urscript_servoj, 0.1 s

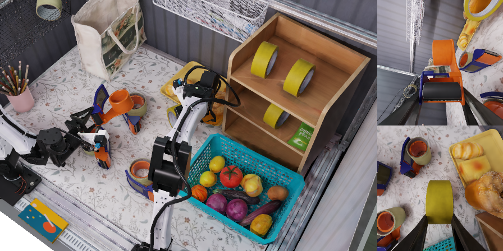R joints 15 119 110 -62 -25 -44, 439 -114 143, 17 49 -86, 90 -43 -7, 42. L joints -63 82 14 66 -63 73, 261 124 166, 100 1 0, 0 -27 -96, 60. Camera -249 -593 1248, 49 33 -81, 55 -83 -1
servoj([0.2551, 2.0819, 1.9193, -1.0896, -0.4375, -0.7683]) # right
rq_move(137) # right
servoj([-1.1054, 1.4288, 0.2428, 1.1577, -1.1079, 1.2666]) # left
rq_move(84) # left

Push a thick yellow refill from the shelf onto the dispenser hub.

servoj([0.2899, 2.0641, 2.0192, -1.1367, -0.5783, -0.5064]) # right
rq_move(255) # right
rq_move(201) # left
